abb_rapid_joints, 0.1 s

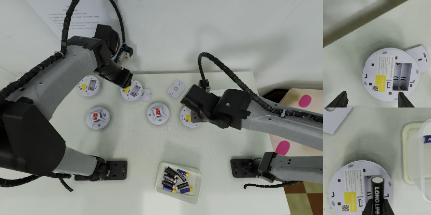R joints 56 91 62 -51 17 52, 214 -85 81, 33 -4 -94, 2 -100 5, 13. L joints -11 99 75 -54 3 16, 351 230 97, 20 -10 -98, -46 -89 -1, 63. Camera 43 73 624, 33 -1 -94, -2 -100 0
T_ROB_R: MoveAbsJ [55.5,90.8,61.8,-51.4,17.3,52.4], vmax, fine, tool0;
T_ROB_R: g_MoveTo 13.3;
T_ROB_L: MoveAbsJ [-11.2,98.5,75.2,-54.4,3.3,15.9], vmax, fine, tool0;
T_ROB_L: g_MoveTo 62.8;

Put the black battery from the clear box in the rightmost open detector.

T_ROB_R: MoveAbsJ [56.2,90.6,60.2,-47.1,17.2,51.1], vmax, fine, tool0;
T_ROB_R: g_MoveTo 8.3;
T_ROB_L: MoveAbsJ [-11.3,99.3,74.1,-54.1,3.7,16.7], vmax, fine, tool0;
T_ROB_L: g_MoveTo 62.0;
